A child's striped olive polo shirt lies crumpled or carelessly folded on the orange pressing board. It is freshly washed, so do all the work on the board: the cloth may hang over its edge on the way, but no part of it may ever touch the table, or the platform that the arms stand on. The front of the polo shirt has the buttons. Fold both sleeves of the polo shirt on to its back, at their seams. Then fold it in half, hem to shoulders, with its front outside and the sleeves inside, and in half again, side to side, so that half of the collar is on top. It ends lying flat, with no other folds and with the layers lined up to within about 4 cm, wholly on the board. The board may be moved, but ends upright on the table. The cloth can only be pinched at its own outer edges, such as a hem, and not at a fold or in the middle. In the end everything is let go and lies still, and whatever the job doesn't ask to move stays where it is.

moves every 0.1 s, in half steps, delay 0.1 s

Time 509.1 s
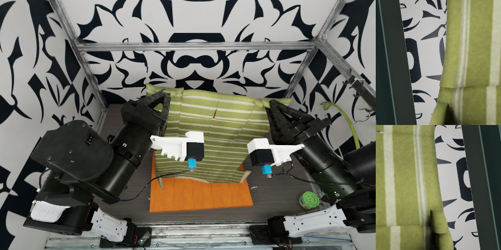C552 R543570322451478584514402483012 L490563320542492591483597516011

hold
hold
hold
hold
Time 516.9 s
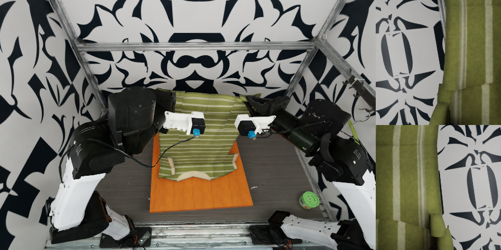C552 R541593349443508581510402517012 L491585344535522591482597483011

R499492504 L493490504503496497490
R499496502 L498492501
L500494500
R500504500
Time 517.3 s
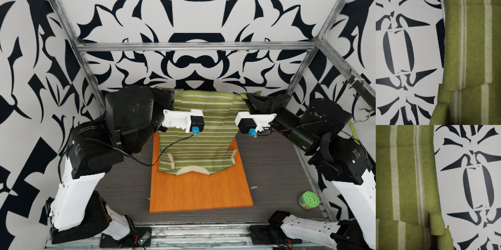C552 R541591349442505582513402515012 L490584345534521592484597484011

R500504500
hold
hold
hold
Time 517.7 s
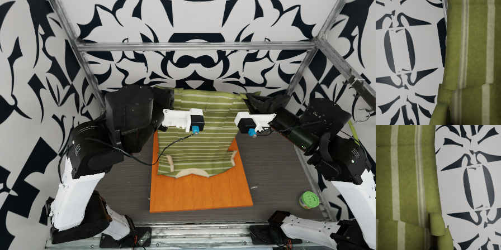C552 R541591349442506582512402516012 L490584345534521592484597484011

hold
hold
hold
hold
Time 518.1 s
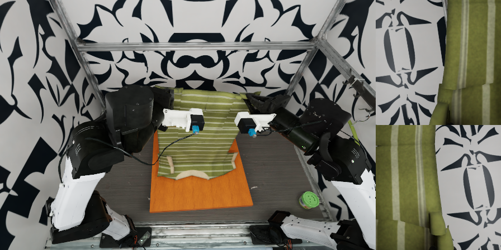C552 R541591349442506582512402516012 L490584345533520592484597484011

hold
hold
hold
hold
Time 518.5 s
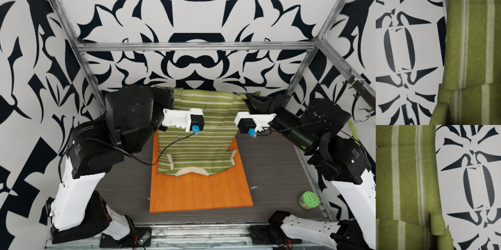C552 R541591349442506582512402516012 L490584345533520592484597484011

hold
hold
hold
hold
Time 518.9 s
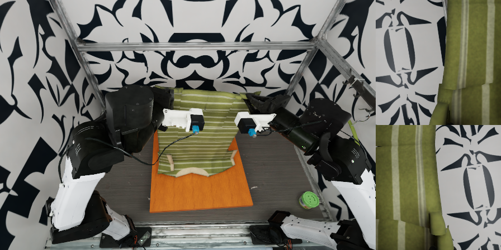C552 R541591349442506582512402516012 L490584345533520592484597484011

hold
hold
hold
hold
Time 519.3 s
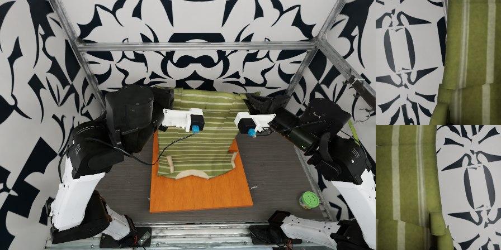C552 R541591349442506581512402516012 L490584345533520592484597484011

hold
hold
hold
hold
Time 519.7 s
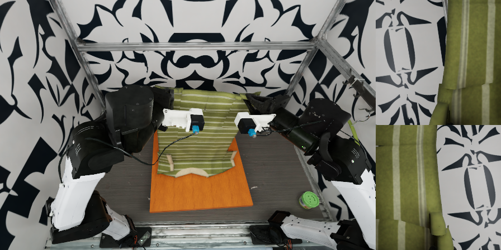C552 R541592349442506581512402516012 L490584345533520592484597484011

hold
hold
hold
hold
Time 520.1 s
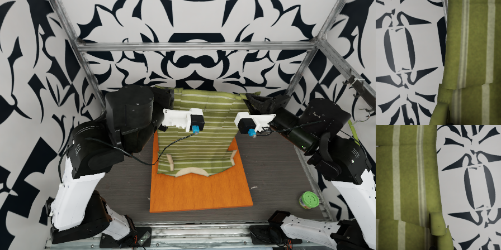C552 R541592349442506581512402516012 L490584345533520592484597484011

hold
hold
hold
hold
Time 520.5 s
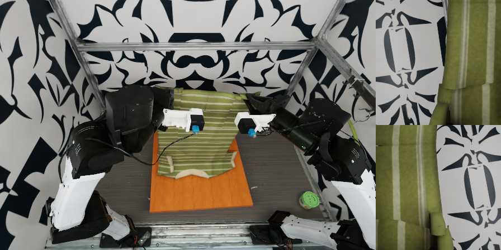C552 R541592349442506581512402516012 L490584345533520592484597484011

hold
hold
hold
hold
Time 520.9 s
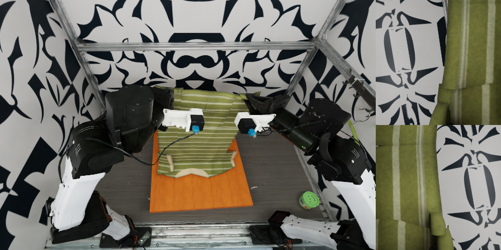C552 R541591349442506581512402516012 L490584345533520592484597484011

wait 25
R500514516496500499490 L500514515494500498490
R500526531490498499490 L498526529490500499490
R498540543484498498490 L501540542484498500490
R490552549480496498490 L503550549482498499490
R484558550475492499490 L509554548479500500490
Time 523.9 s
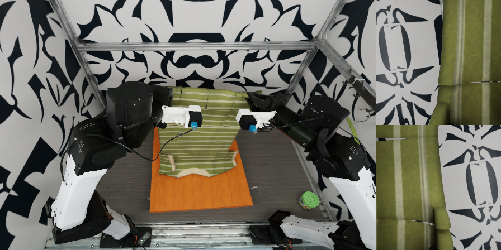C552 R543594354444509582511402519012 L489587350531524592486597479011

R487558548475492499490 L506554547477502500490
R487558548475492499490 L506550545480502497490
R485556546475494499490 L502550544480502497490
R485550546475494499490 L501548542481502495490
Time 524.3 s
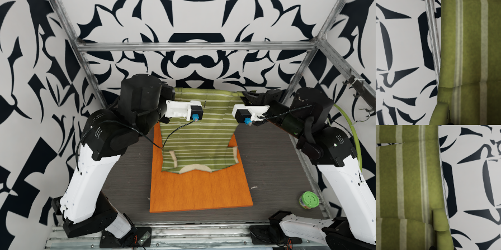C552 R542601362443518580509405528012 L489595358530534589486594469011

R488544544478494498490 L500542544481502493490
R492538545480496498490 L503548549481502493490
R492536543480496497490 L505550549481504493490
R492536543480496497490 L505550549481504493490
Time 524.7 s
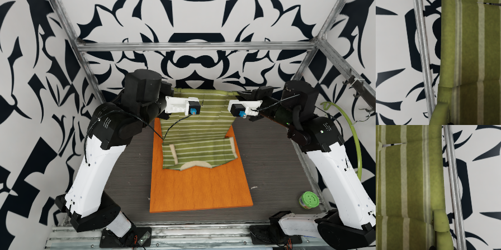C552 R541607370442526577507407537012 L488601365530541586489591461011

R492538545480496497490 L504544551484504491490
R494542544479496494490 L506542552484502489490
R494542544479496494490 L504542551484502489490
R494542544479496492490 L504542551484502489490
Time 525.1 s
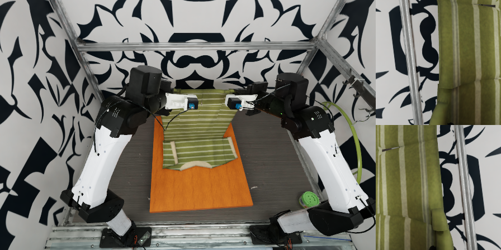C552 R540611377443533575505410544012 L488607372531546583492588454011

R494544544479496492490 L502544552484502489490
R494546544479496492490 L502542552486502490490
R496548545479496492490 L503540551486502490490
R496548543479496492490 L503540551486502490490
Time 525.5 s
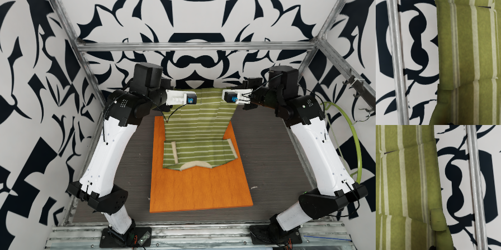C552 R540614384443540572502413550012 L487613379532551580495585448011

R496548543479496492490 L500542552484502489490
R495550540479498492490 L498538551486502490490
R495552540479498494490 L497536547488502490490
R496558538481498495490 L498538543488504490490
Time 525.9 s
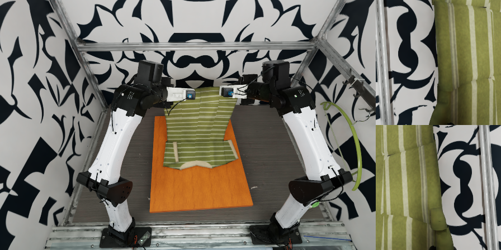C552 R539619392445547569499417556012 L487621388534557575498580441011

R498560539481498495490 L498538543490504491490
R496562538483500495490 L498540545492504492490
R493558540485500496490 L497540547491504493490
R494556536484500498490 L498542545491504493490
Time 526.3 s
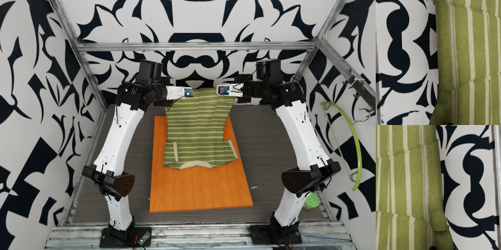C552 R539626398446552566498421561012 L486626394536559573499578437011

R497550534486500498490 L496542543491504495490
R498546529488500499490 L497534534493504494490
R499536518490500499490 L498518522497504495490
R498532516490500499490 L497512518499504496490
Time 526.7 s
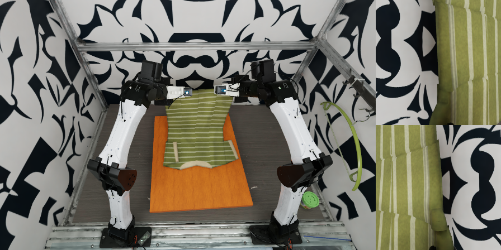C552 R538631402447555565498423564012 L486632399537561570500575434011

R498530516490500499490 L497516518497504497490
R497532518490500499490 L496522522495504496490
R500538516488500499490 L495526524494504498490
R500540516488500499490 L494524521494504498490
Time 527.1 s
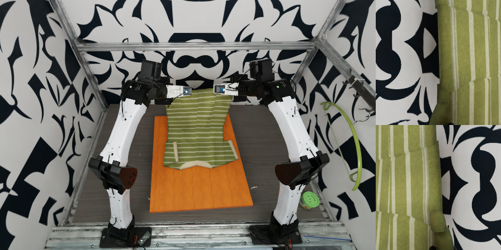C552 R538632404447555565497423564012 L486634401538562569501574433011

R500538516488500499490 L495518517
R500532515490500499490 L494512513
R499528510490500499490 L495508509
R501526504490500499490 L496506507
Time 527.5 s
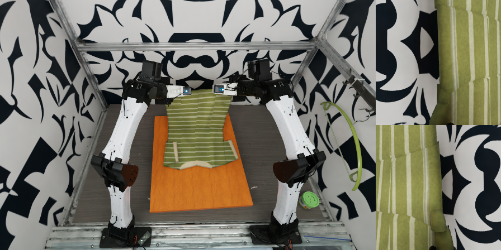C552 R537633405448556564497424565012 L486635403538562568501574432011

R501524504492500500490 L494506507
R501526504492500500490 L495508505
R501526504492500500490 L495508505
R501526504492500500490 L496508505
